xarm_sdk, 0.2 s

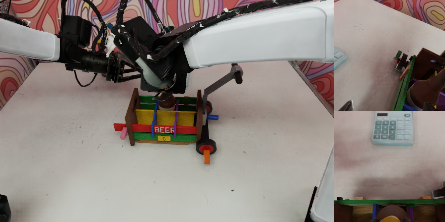R 349 -21 162, 76 -4 -65, -10 -99 -5, 21. L 418 59 155, 14 -94 -32, -93 -24 28, 65. Camera -127 -34 495, 74 2 -68, 0 -100 -3
right.set_servo_cartesian([349.4, -21.5, 162.4, -175.7, -49.3, -8.9])
right.set_gripper_position(183)
left.set_servo_cartesian([418.3, 58.7, 155.2, 139.3, -64.8, -37.9])
left.set_gripper_position(580)

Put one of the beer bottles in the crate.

right.set_servo_cartesian([349.3, -20.4, 158.7, -176.0, -49.0, -8.2])
right.set_gripper_position(541)
left.set_servo_cartesian([427.6, 74.8, 159.5, 142.4, -64.2, -37.6])
left.set_gripper_position(471)
